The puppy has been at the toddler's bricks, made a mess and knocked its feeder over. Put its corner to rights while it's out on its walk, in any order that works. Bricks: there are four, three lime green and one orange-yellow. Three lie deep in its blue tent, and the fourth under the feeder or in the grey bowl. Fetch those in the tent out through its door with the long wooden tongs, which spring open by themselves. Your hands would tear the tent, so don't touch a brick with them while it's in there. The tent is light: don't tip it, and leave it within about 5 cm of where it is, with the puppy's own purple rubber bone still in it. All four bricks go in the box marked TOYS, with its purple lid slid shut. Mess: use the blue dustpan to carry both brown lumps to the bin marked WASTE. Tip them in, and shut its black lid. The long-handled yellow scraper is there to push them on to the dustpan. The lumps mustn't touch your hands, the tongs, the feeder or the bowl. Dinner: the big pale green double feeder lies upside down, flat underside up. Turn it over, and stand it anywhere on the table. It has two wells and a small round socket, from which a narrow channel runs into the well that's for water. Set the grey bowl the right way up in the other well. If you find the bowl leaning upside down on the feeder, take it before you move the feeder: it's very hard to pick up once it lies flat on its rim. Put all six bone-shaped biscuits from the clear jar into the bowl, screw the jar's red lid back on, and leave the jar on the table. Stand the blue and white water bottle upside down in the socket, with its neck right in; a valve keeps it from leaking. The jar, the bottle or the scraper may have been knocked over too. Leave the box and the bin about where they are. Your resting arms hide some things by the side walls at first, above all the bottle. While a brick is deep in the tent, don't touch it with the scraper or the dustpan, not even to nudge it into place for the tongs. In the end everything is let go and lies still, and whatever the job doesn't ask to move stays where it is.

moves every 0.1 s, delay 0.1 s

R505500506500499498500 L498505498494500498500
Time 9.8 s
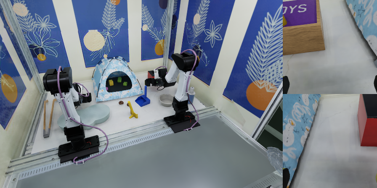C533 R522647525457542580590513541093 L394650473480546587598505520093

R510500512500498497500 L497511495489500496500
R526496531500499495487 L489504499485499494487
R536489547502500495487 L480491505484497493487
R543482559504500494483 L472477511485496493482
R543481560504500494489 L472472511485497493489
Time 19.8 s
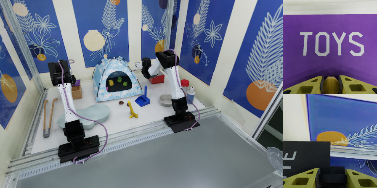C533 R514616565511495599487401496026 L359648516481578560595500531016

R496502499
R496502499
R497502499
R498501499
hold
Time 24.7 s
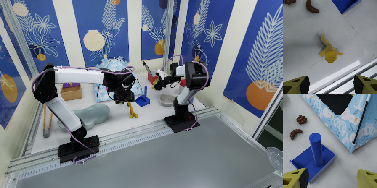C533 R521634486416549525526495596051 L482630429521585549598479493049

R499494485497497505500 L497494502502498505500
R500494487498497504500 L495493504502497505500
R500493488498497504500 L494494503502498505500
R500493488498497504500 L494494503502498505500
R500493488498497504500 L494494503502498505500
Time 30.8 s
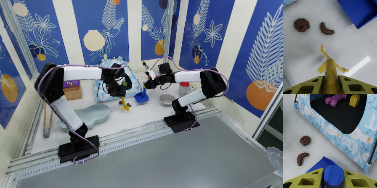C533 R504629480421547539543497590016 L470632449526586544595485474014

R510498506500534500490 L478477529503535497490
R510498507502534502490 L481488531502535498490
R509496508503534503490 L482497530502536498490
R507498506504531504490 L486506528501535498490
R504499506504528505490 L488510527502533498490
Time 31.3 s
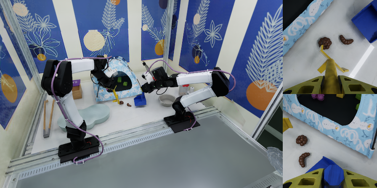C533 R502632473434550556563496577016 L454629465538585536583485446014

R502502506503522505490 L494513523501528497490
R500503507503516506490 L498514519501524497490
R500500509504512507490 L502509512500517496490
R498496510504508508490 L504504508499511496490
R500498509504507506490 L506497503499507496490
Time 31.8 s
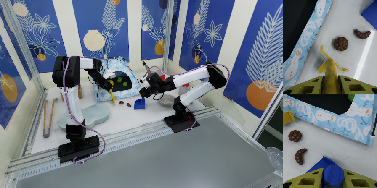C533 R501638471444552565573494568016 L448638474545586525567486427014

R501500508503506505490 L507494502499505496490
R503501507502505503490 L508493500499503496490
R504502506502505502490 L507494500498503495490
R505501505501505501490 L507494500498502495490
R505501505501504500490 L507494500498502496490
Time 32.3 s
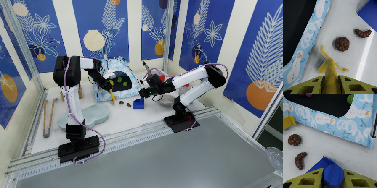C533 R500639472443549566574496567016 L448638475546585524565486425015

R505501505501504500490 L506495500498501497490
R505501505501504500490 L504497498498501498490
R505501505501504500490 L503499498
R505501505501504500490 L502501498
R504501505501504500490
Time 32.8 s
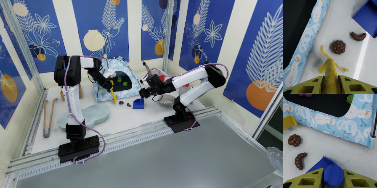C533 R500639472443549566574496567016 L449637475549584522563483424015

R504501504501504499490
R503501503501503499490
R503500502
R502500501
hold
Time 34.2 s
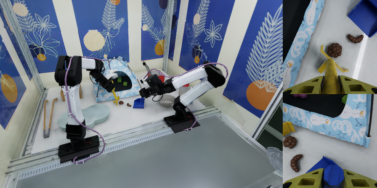C533 R501639473446548569577496564015 L454639474550584521561482423014

R500502500 L533508502501496501490
L532508503500495501490
L532509503500495501490
L532508504501495501490
L530505506502496501490
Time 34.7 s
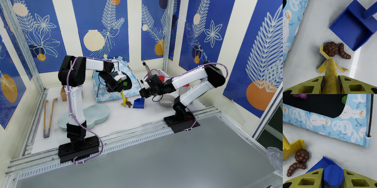C533 R501639473445547569577496564015 L469640472551584518560480422014

L529502508503496501490
L526500510504496501490
L524499510504496500490
L522499509504496500490
L520499509504496500490
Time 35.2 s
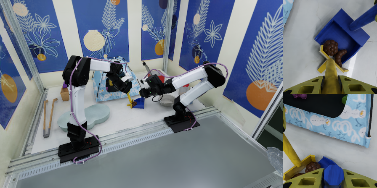C533 R501639473445547569577496564015 L479642470550585517560480423014

L522499508504497499490
L523500506503498498490
L522500506503500497490
R499501498 L521500505503501496490
R499501498 L520500504503502496490
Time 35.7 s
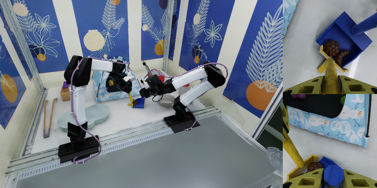C533 R502639473446547570578496563015 L482641471546587520564484425014

R499502498 L519500503503502495490
R499502498 L510499502502503495490
R498502497 L501497501502505495490
R498501497 L490494502502504495490
R499501498 L480491502502504495490
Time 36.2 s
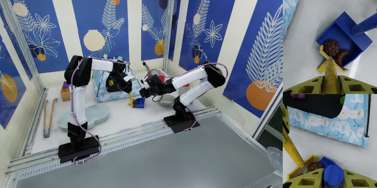C533 R502639473446547570578496563015 L482641471546587520563484424014

L479491503502502496490
L480491502502500498490
L489491498
L495492495
L497491496
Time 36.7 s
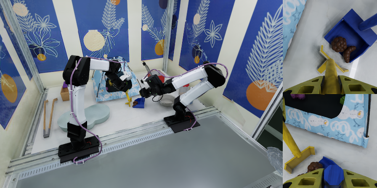C533 R502639473446547570578496563015 L476641474549585519562482423014

L496491496
L496491496
L496491497
L496492497
L497495497
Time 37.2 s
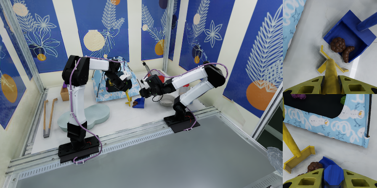C533 R502639473446547570578496563015 L476639473549585520561483423014

L498500498
L499503499
L500503500
hold
hold
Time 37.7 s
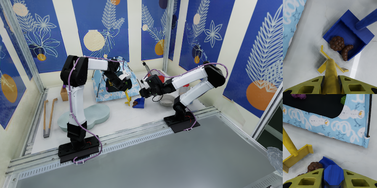C533 R502639473446547570578496563015 L475638472550584520561483423014

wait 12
L500503504501499500490
L500507505501498500490
L499509504
L498511503499497500490
L501508503499497500490
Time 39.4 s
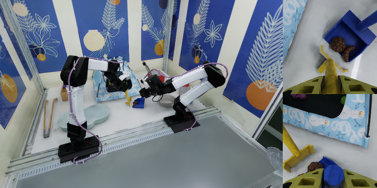C533 R501639473446547570578496563015 L475640473550584521561483423014

L503506504499497500490
L509504503499497501490
L514505502499497501490
L517505502498497501490
L522506501
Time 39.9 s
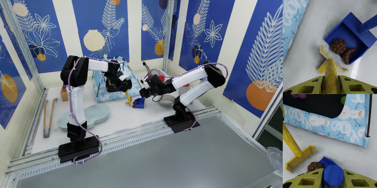C533 R501639473446547570578496563015 L477640473551583523563482424014

L522506502
L521504505
L520500507501499501490
L522499507
L522499506
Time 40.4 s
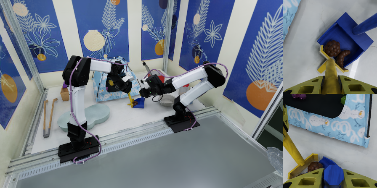C533 R501639473446547570578496563015 L480642472548585522564483425014

L522499506
L521499506
L521499506500500497490
L512498505500502497490
L504496503500503497490
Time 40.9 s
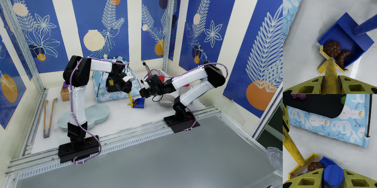C533 R501639473446547570578496563015 L481642472546586522564485425014

L493493504500503497490
L482491505500502497490
L480490505
L482490504500500499490
L492491498
L499491495
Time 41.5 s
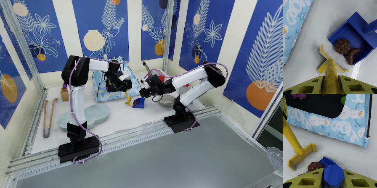C533 R501639473446547570578496563015 L475641475548584523564484425014

L500491494
L500491495
L500491495
L500491495
L500491496
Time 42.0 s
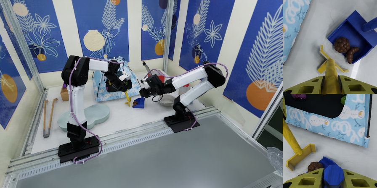C533 R501639473446547570577496563015 L475641474549585522564483425014

L501490499
L501491501
L501494502
L501498501
hold
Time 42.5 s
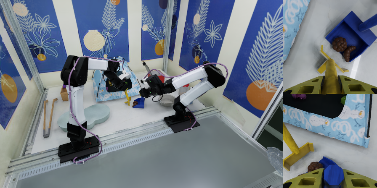C533 R501639473446547570577496563015 L475638474549584522563483424014

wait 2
L501504502
L501508503501500499490
L501510502
L501513501500500500490
L503513501
L505513501
L510513501500499500490
L514513502
L520513501
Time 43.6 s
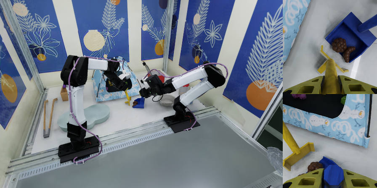C533 R501639473446547570577496563015 L475638474550584522563483424014

L521514501
L520514503499497501490
L518515506500496502490
L515515508500496502490
L514516509500497502490
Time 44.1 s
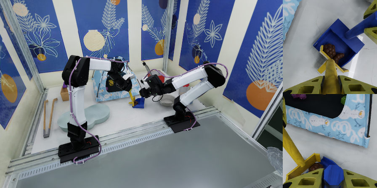C533 R501639473446547570577496563015 L483637471551583521561482423014

L510517510500497502490
L510517509
L510517509
L510517509
L502515508500500501490
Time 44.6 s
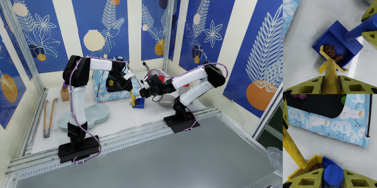C533 R501639473446547570577496563015 L484637471550584521562482424014

L493514507
L482511508
L472508508
L471507508
L476506504499499501490
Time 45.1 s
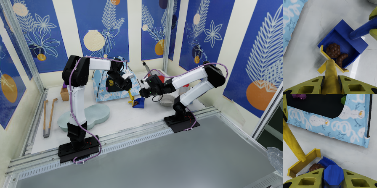C533 R501639473446547570577496563015 L479637473550584522562483424014

L489506498
L496506496
L497506496
L497506496
L497506496
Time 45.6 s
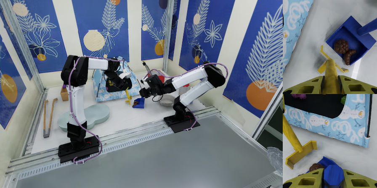C533 R501639473446547570577496563015 L476637475550584523562484424014

L497506496
L497506496
L497506496
L497505497
L498503498
hold
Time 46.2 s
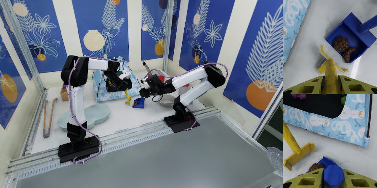C533 R501639473446547570577496563015 L475639474550584522562483424014

hold
hold
hold
R503499499500499504490
R505496497500498509490
R513496495500496513490
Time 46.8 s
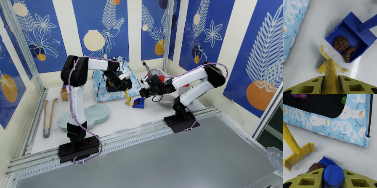C533 R502639473444546569577497564015 L475639474550584522563483424014

R518493495500495517490
R522490505500496515490
R522487514500496510490
R522479525501497507490
R520472528503497507490
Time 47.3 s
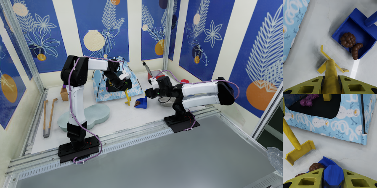C533 R510639474435539565573509568015 L475639474550584522563483424014

R520464532506497507490
R519456535509496507490
R523450543510498506490 L505496502498500501490
R524444549513498506490 L510493503497500501490
R525440554515499506490 L524486513497501501490
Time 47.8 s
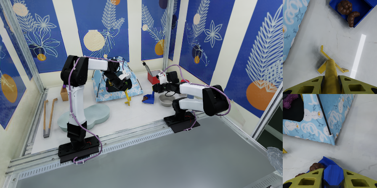C533 R525638488439544566577513562015 L475638473549584521563482424014

R526436559518499505490 L536482525
R526433564520500504490 L546493530497502501490
R528432568521501502490 L546508528495502503490
R529434570521502501490 L538522523494501504490
R531436572520503500490 L533527522495500504490
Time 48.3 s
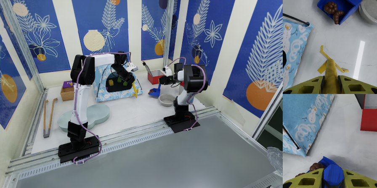C533 R538633507442546567580520557015 L489629484553582522558484420014

R531440572519503499490 L525530517497499503490
R532443572517504499490 L520530516498499503490
R532445573517504498490 L513529512499499503490
R532447573516504498490 L511527512
R531450571514505498490 L509524510
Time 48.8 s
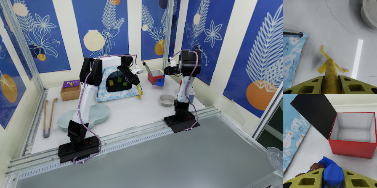C533 R549624531444544570582518554015 L496636488552583518557482420014

R529453569513505498490 L508525509501498502490
R527458563511505498490 L507527507499498503490
R526463559510505497490 L506527505498498503490
R523469550507506494490 L506524505499498503537
R520472544505506490490 L506524505499498503537
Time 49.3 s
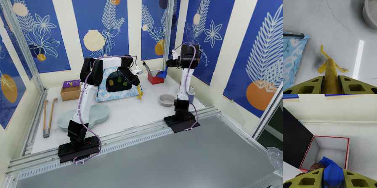C533 R556618552446542573583516553015 L496637489553583519557482419014

R513475534503506482490 L506524505498498503528
R506477526502506476490 L506523505498498503500
R498479519501505472490 L506523505498498503500
R492480516501504471490 L505520504499498503500
R493482516501504470490 L503511504
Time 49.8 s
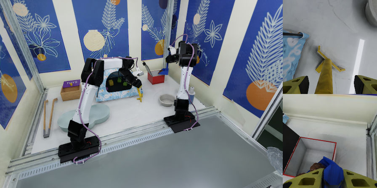C533 R556614561456555571585501552015 L497641489551584518557482420050

R496483516501506470490 L501501504
R497483517501506470490 L500498503
R497482517501506470490 L500499502
R497482518502506470490 L500499501
R497484518502506470490
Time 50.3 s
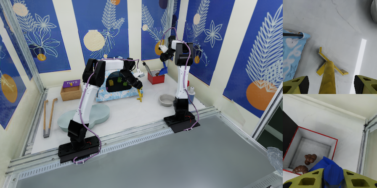C533 R547614563472570565580480557015 L498643490550585519559483421050

R496486517502506472490
R496487518503506474490
R498486517505506478490
R499484518506506482490
R502481518508506488490
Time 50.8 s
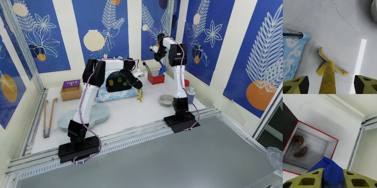C533 R538615565492580559567460562015 L498643490550585519559483421050

R503478519510506492490
R506478517510506495490
R507478517510506496490
R507478517511506497490
R507478517511506497490
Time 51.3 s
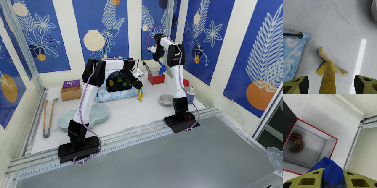C533 R537615566498581558564456563015 L498643490550585519559483421050

R506479516510506498490
R505479516510505498490
R504480515510505498490
R503485513508504499490
R502490510506503500490
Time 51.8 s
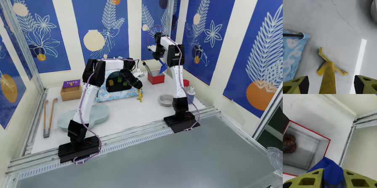C533 R538612568502578562565452559015 L498643490550585519559483421050

R501493507504502501490
R500497504
R500499502
hold
hold
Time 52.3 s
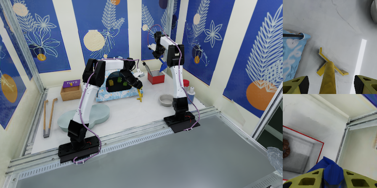C533 R538610570503575566566449556015 L498643490550585519559483421050

hold
hold
R500494501502498508490 L494494494498501500500
R499489502505496516490 L489488490496501501500
R509481498507494527490 L482471485496501501500
R522473490509494534490 L474455482496500501500
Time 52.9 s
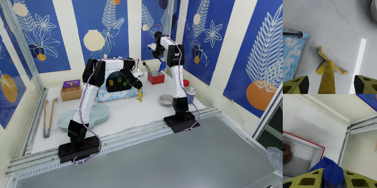C533 R537611572497575567568453556015 L497643489549585518559483421050

R532458480511492537490 L460450478495494502500
R530445475514490537490 L449445474494487502500
R509454455514481532490 L437453463491479504511
R492472436511473526490 L428470453487472507511
R474498425507470521490 L422492441482469510512
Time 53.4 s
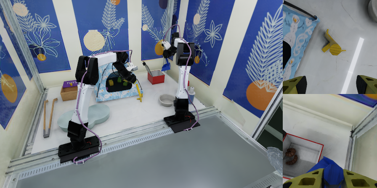C533 R553606564469564571580478555015 L484629485546587519568479430057

R465509427508470518490 L422503437480468511507
R461519434508473515490 L426508434480468511511
R461524439508476514490 L429507431481469510507
R463523448509479512490 L433508426483469510510
R462522453509481511490 L436510423483469511507
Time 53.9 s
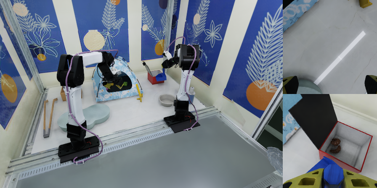C533 R545618541442556559568493573015 L460630467532594515589476462073

R464518459509483510490 L441514419483470511509
R463516462509484509490 L444517418483470512506
R468513467508486508490 L448522415482470512500
R473512471507488507490 L451524414482470512500
R481509478505491506490 L457526415483472512500
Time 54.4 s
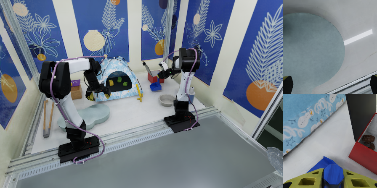C533 R534634527430550551557497582015 L438636439517598506598483504085

R486508482503493506490 L461527416484475512500
R490507485502494505490 L469525426486479510500
R491510484500494505490 L474522434487483509500
R491512483498494505490 L481516450489488507500
R491512482496494504490 L485513459491492506500
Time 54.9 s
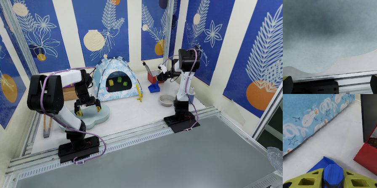C533 R532638525428547551555493583015 L427644416509600497594492532085

R492508483496495504536 L489508469492495505500
R492508482496495504536 L491506473493497504500
R492508482496495504527 L493505476493498504500
R492508482495495504500 L493505476494498503500
R492509481495495504500 L493504476494499503500
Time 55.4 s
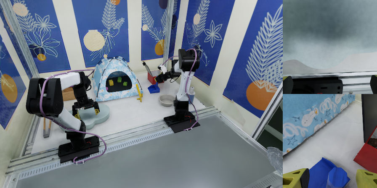C533 R531638525428546552555492583050 L425646413508600496593494536085

R492509481495495504500 L493504476494499503500
R493507484496496503500 L495503480494499503500
R495502490497497502500 L496502486495500502500
R498499495 L498501492497500501500
R499499496 L499501496
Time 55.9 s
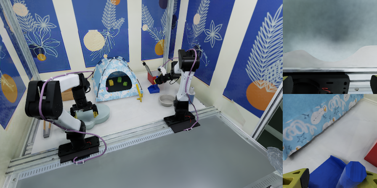C533 R530640522424545547552497586050 L424646408505599491593499538085

R500500497
R501500498
hold
hold
hold
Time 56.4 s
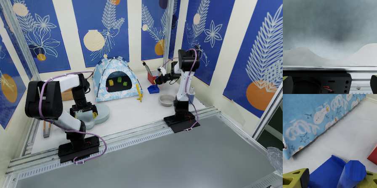C533 R529641521424546546551499586050 L424647407505599490593499538085

R501498501
R501497502
R501497502
R501497502
R501498502
